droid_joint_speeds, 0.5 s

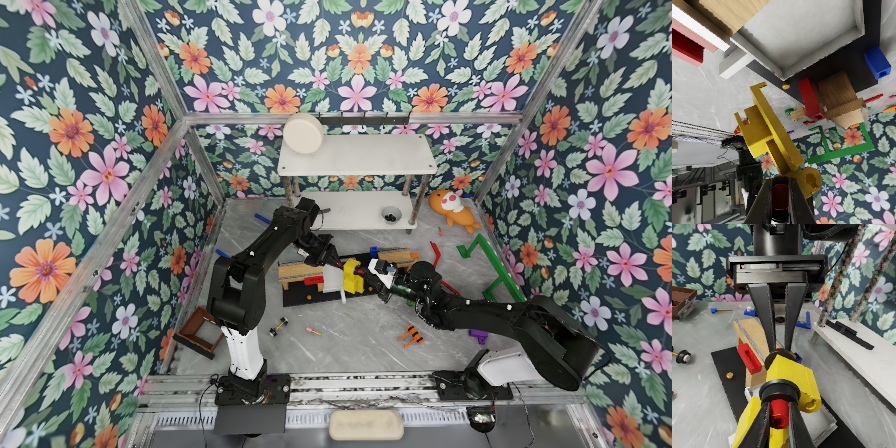R joints 40 81 27 43 -21 -15, 273 -7 182, 48 86 -19, 87 -45 19, 14. L joints -20 106 89 -64 42 -83, 315 71 169, -14 -65 -74, 88 -43 21, 13. Camera -125 84 908, 63 -1 -78, -2 -100 0

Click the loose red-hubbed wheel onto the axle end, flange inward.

[0.00, 0.01, 0.00, 0.01, 0.00, 0.00, 1.00, 0.00, 0.00, 0.00, 0.00, 0.00, 0.00, 1.00]
